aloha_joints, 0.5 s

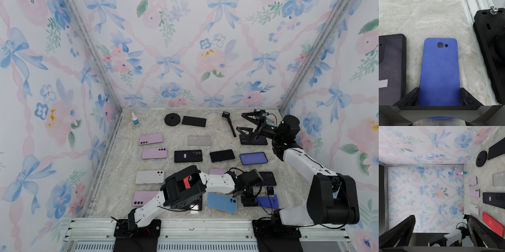R joints -1 84 50 34 -66 91, 374 -156 302, 42 91 0, 0 0 -100, 91. L joints -72 133 92 -13 15 21, 132 -245 17, -8 -63 -77, -99 13 -1, 70. Camera -117 75 885, 63 0 -78, 0 -100 0
[-1.255, 2.316, 1.606, -0.228, 0.263, 0.366, 0.76, -0.019, 1.460, 0.877, 0.596, -1.155, 1.582, 0.99]

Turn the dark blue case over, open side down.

[-1.256, 2.293, 1.615, -0.258, 0.263, 0.365, 0.96, -0.019, 1.460, 0.877, 0.596, -1.155, 1.582, 1.00]
